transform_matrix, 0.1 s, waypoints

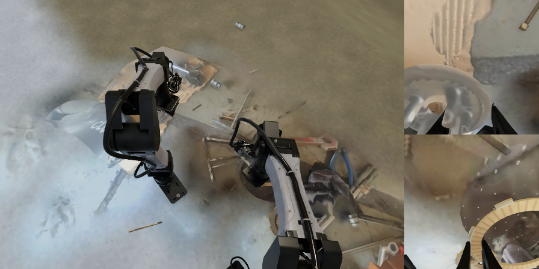R 237 20 87, -1 -5 -100, 100 -2 -1, 12. L 146 419 75, 0 0 -100, 46 -89 0, 47. Camera 0 0 812, 24 32 -92, 79 -61 0
right matrix: 0.019 1.000 -0.010 0.237 0.999 -0.020 -0.045 0.020 -0.046 -0.010 -0.999 0.087; gripper: 0.012
left matrix: 0.888 0.459 0.002 0.146 0.459 -0.888 -0.001 0.419 0.002 0.002 -1.000 0.075; gripper: 0.047

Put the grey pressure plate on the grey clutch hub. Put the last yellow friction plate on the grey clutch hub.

right matrix: 0.173 0.985 -0.010 0.190 0.985 -0.173 -0.011 -0.026 -0.012 -0.008 -1.000 0.101; gripper: 0.000
left matrix: 0.992 0.125 -0.003 0.173 0.125 -0.992 -0.001 0.354 -0.003 0.001 -1.000 0.075; gripper: 0.030
